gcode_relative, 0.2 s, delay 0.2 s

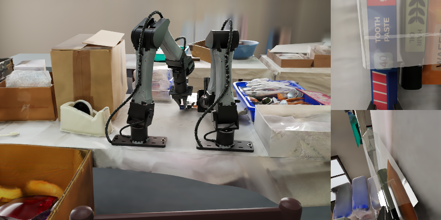R 373 -63 38, 90 28 -34, -36 3 -93, 1. L 339 16 29, 31 -8 -95, -13 -99 4, 18. Camera -990 -52 517, 93 10 -36, 11 -99 0

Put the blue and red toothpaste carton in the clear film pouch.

T1 G91 G1 X0.0 Y0.0 Z0.0 A0.0 B0.0 C0.0 S0.0
T2 G91 G1 X7.7 Y-0.3 Z-0.4 A-0.2 B0.1 C0.0 S34.7
